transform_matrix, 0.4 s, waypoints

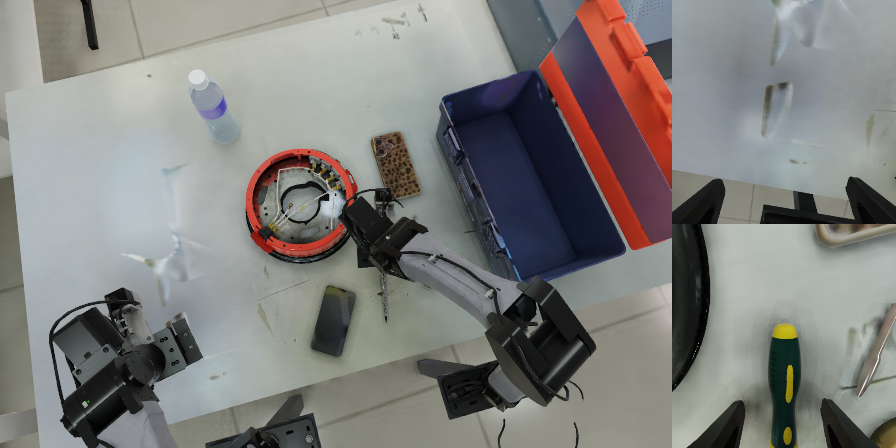R 310 -91 22, 20 -9 -98, -24 -97 4, 58. L 219 326 162, 24 4 -97, 20 -98 1, 89. Camera 153 49 949, 24 -7 -97, -26 -97 0
right matrix: 0.950 -0.238 0.203 0.310 -0.225 -0.971 -0.085 -0.091 0.217 0.035 -0.975 0.022; gripper: 0.058
left matrix: 0.950 0.200 0.239 0.219 0.195 -0.980 0.042 0.326 0.242 0.006 -0.970 0.162; gripper: 0.089

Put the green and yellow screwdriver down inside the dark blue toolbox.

right matrix: 0.951 -0.244 0.193 0.310 -0.236 -0.970 -0.063 -0.090 0.202 0.014 -0.979 0.015; gripper: 0.057
left matrix: 0.950 0.202 0.239 0.219 0.195 -0.979 0.050 0.326 0.244 -0.001 -0.970 0.162; gripper: 0.090
